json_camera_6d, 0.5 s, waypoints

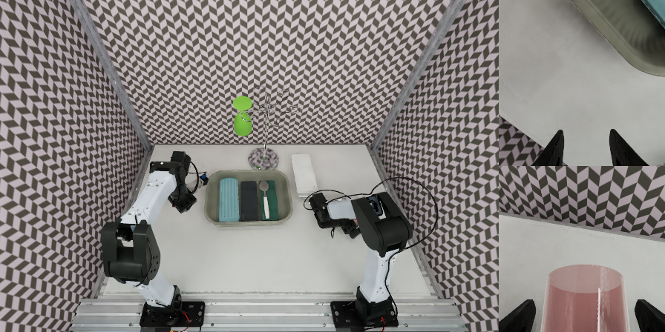R 440 204 943, 91 2 41, 26 73 -63, 92. L -243 145 876, -9 53 84, 71 63 -32, 42. Camera 897, 0 -63 -77
{"right": {"position": [0.440, 0.204, 0.943], "rotation": [0.311, -0.680, -0.663, 0.261, 0.733, -0.629], "gripper": 0.092}, "left": {"position": [-0.243, 0.145, 0.876], "rotation": [0.701, -0.569, 0.430, 0.708, 0.628, -0.323], "gripper": 0.042}}

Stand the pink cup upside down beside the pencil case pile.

{"right": {"position": [0.434, 0.208, 0.947], "rotation": [0.315, -0.678, -0.664, 0.263, 0.735, -0.625], "gripper": 0.077}, "left": {"position": [-0.242, 0.146, 0.877], "rotation": [0.697, -0.568, 0.437, 0.710, 0.630, -0.314], "gripper": 0.041}}
